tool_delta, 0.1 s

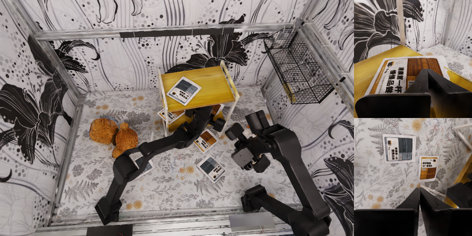R 232 719 300, -25 93 27, -63 -37 68, 0. L 157 781 528, 50 28 82, 86 -1 -51, 0. Camera 971, 0 85 53, 100 0 0

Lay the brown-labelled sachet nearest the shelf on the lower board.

R500500500500500500500 L497509491498501501500
